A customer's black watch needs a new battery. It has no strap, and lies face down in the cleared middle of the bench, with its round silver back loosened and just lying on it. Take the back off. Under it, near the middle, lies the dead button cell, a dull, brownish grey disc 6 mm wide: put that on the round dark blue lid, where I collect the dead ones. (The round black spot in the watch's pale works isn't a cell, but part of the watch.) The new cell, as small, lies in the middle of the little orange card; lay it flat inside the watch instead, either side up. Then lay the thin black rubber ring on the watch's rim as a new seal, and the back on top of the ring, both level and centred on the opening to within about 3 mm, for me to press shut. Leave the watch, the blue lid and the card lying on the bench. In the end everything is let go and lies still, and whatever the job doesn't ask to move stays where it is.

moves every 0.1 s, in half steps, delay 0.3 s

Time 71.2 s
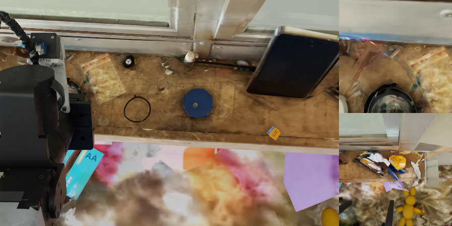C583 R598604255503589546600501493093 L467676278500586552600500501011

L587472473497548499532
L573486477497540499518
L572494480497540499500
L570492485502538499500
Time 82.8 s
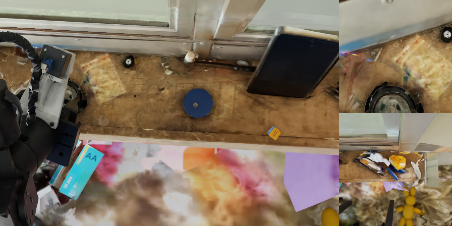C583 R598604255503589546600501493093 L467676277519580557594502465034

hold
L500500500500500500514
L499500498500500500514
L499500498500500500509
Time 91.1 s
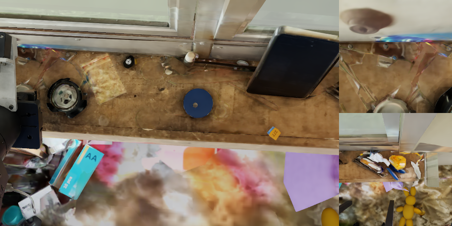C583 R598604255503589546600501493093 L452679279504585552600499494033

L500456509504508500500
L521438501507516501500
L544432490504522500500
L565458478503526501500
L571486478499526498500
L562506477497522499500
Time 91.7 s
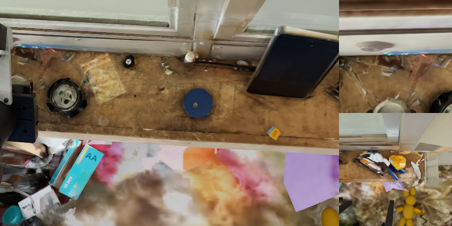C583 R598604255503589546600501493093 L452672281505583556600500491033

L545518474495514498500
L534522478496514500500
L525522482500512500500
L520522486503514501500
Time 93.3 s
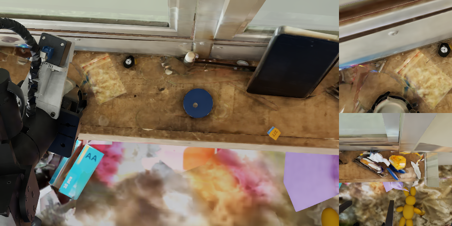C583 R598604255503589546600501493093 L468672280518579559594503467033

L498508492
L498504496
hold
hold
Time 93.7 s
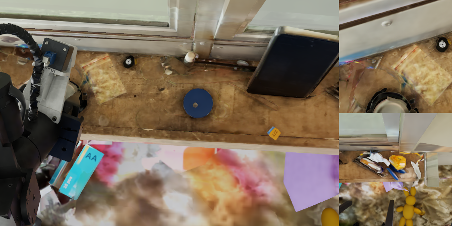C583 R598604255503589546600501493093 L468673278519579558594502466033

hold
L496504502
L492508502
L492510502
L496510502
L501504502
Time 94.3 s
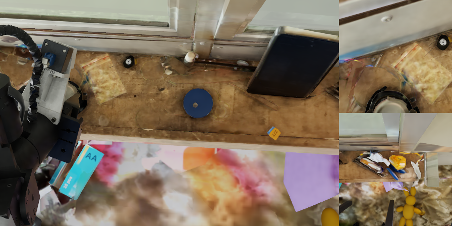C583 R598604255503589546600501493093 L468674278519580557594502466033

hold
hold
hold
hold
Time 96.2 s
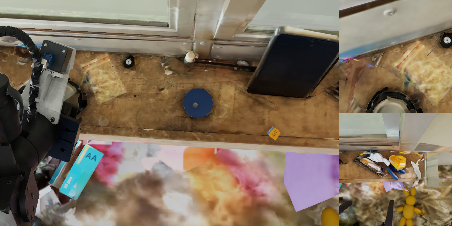C583 R598604255503589546600501493093 L468675278519580557594502465033

L498496501
L498496501
hold
hold
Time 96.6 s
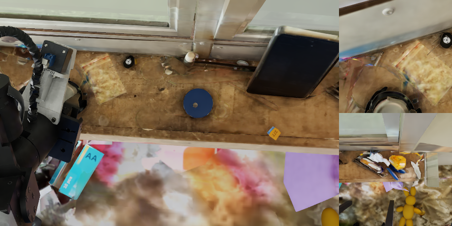C583 R598604255503589546600501493093 L468676278519580557594502466033

hold
hold
L500500500498502501515
L500500500498502501515
L500500500500502500510
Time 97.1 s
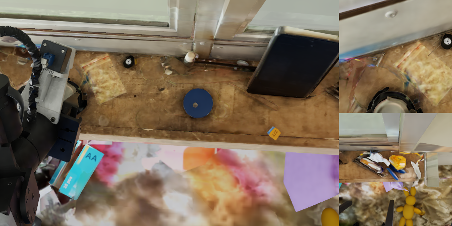C583 R598604255503589546600501493093 L468675278519579558594502466033

hold
hold
hold
L498476505502500499500
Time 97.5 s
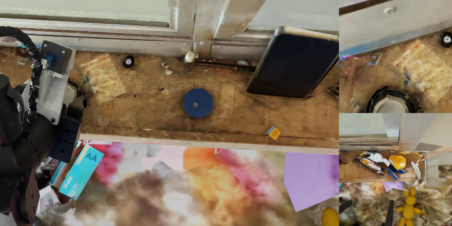C583 R598604255503589546600501493093 L468675278519580557594502466046

L498456505
L493436486499494498500
L491430462495488498500
L491454447488486497500
L489480448485486496500
L486500456483486497500
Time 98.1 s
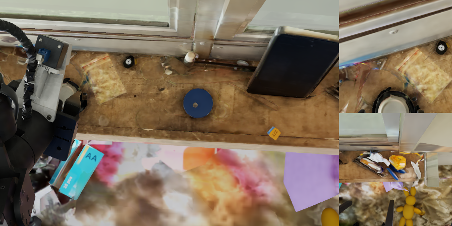C583 R598604255503589546600501493093 L468668278519578559594503466046

L486506465486486498500
L486502471490486498500
L486502480493488499500
L486502480492486497500
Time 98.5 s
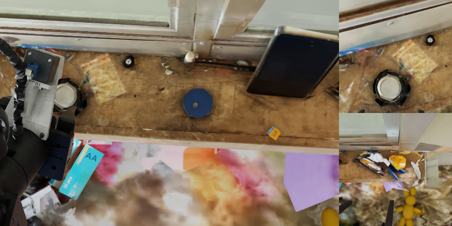C583 R598604255503589546600501493093 L467662272517580558595502469046

L487504477490484498500
L487504477490484498500
L487502482492486497500
L490506487493490499500
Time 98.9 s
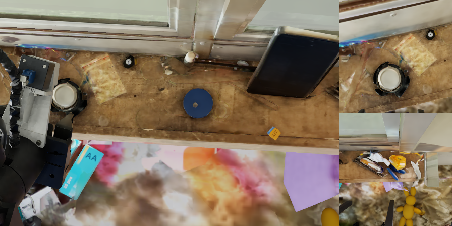C583 R598604255503589546600501493093 L466661269515581556596500473046

L489506492495492498500
L491504495496492500500
L492504497497492499500
L492502497497494499500
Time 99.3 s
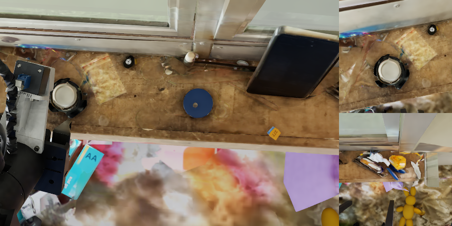C583 R598604255503589546600501493093 L466661267514582555597500476046

L493502499
L496502500
hold
hold
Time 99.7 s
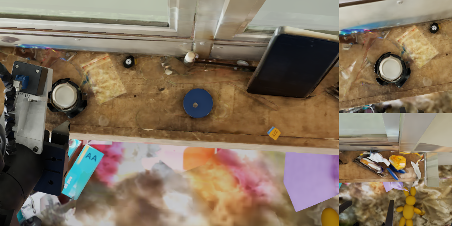C583 R598604255503589546600501493093 L465661267513583554598499478046

hold
hold
hold
hold
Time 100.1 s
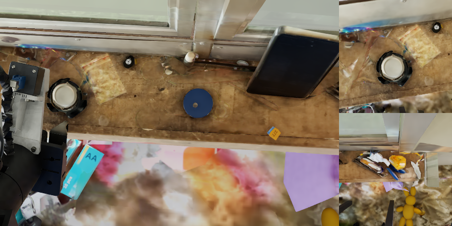C583 R598604255503589546600501493093 L465661267513583554598499479046

hold
hold
hold
hold
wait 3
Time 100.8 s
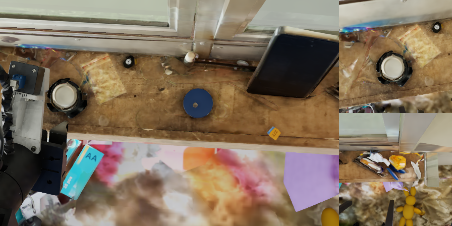C583 R598604255503589546600501493093 L465661267513583554598499479046

done
